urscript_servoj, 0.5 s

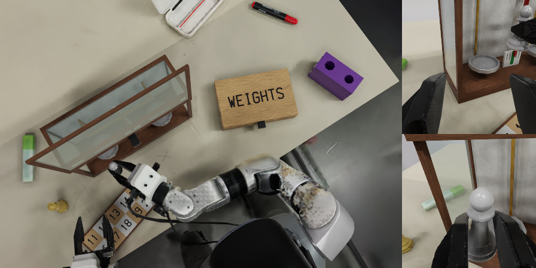R joints -52 -2 62 -2 49 9 -55, 311 139 136, 87 47 -13, 45 -88 -15, 16. L joints 29 46 22 -20 -49 -7 -31, 244 235 130, 91 -41 -6, -41 -91 1, 45. Camera 151 26 952, 15 -10 -98, -54 -84 0
servoj([-0.9149, -0.0386, 1.0785, -0.0263, 0.8583, 0.1493, -0.9627]) # right
rq_move(206) # right
servoj([0.5056, 0.7983, 0.3912, -0.3509, -0.8634, -0.1159, -0.5496]) # left
rq_move(113) # left

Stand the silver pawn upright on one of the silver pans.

servoj([-0.8973, 0.0037, 1.1601, 0.1633, 0.7430, 0.0717, -0.9142]) # right
rq_move(227) # right
servoj([0.5254, 0.9173, 0.4644, -0.4004, -0.9449, 0.0530, -0.4447]) # left
rq_move(112) # left
